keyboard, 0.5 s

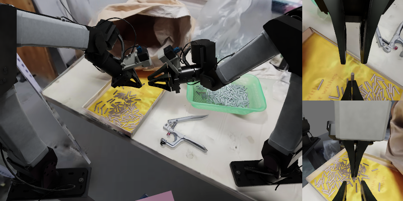R 5 437 429, -98 20 -5, -5 3 100, 23. L -40 456 427, 69 73 -2, 5 -8 -100, 3. Camera 554, 1 79 62, 100 -1 0

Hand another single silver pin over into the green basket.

R> a10 f2 j1 L> x3
